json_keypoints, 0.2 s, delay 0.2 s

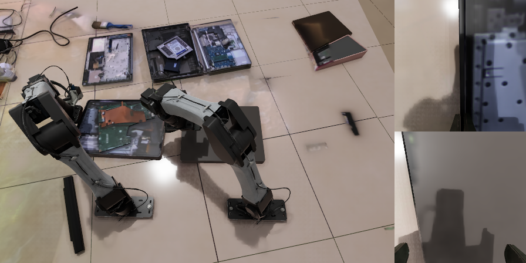R 286 13 80, 24 -33 -91, -9 -94 32, 91. L 325 468 44, 16 -1 -99, -9 -100 0, 5. Camera -146 -41 847, 47 2 -88, 2 -100 -1
{"right": {"points": [257.7, 52.7, 189.6, 290.9, 65.2, 62.2, 281.5, -39.7, 97.9]}, "left": {"points": [305.9, 469.3, 162.1, 324.4, 455.6, 43.7, 326.6, 480.1, 43.8]}}

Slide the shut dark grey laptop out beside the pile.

{"right": {"points": [253.4, 52.5, 145.2, 288.0, 66.7, 18.1, 278.0, -39.4, 53.0]}, "left": {"points": [306.3, 469.4, 159.4, 322.9, 456.1, 40.9, 324.9, 476.0, 40.6]}}
